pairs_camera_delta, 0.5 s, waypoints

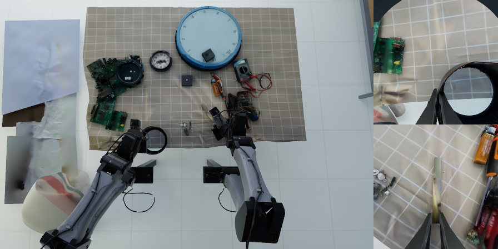R 143 -4 797, -29 -30 91, 82 -56 7, 16. L -221 63 762, 1 -30 95, 100 7 1, 6. Camera 823, 0 -11 -99

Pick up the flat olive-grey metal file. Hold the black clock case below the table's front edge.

R: position x=-32 y=-23 z=-24 rotation rx=+2.1 ry=-3.7 rz=-18.0 grip=-16 | L: position x=+50 y=+59 z=-17 rotation rx=+0.1 ry=-0.5 rz=-3.3 grip=-6
